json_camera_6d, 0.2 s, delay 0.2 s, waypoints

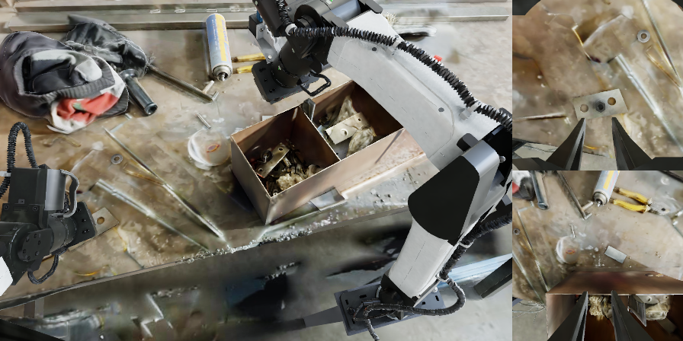R 31 -153 631, -23 11 97, 87 -42 26, 31. L -352 104 642, -22 5 97, 91 -35 22, 36. Camera 700, 4 -45 -89
{"right": {"position": [0.031, -0.153, 0.631], "rotation": [-0.440, -0.898, 0.002, 0.868, -0.424, 0.257], "gripper": 0.031}, "left": {"position": [-0.352, 0.104, 0.642], "rotation": [-0.354, -0.935, -0.033, 0.910, -0.352, 0.220], "gripper": 0.036}}

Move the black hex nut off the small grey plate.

{"right": {"position": [-0.023, -0.166, 0.663], "rotation": [-0.433, -0.901, -0.033, 0.868, -0.427, 0.254], "gripper": 0.031}, "left": {"position": [-0.355, 0.102, 0.659], "rotation": [-0.367, -0.926, -0.088, 0.896, -0.377, 0.235], "gripper": 0.036}}
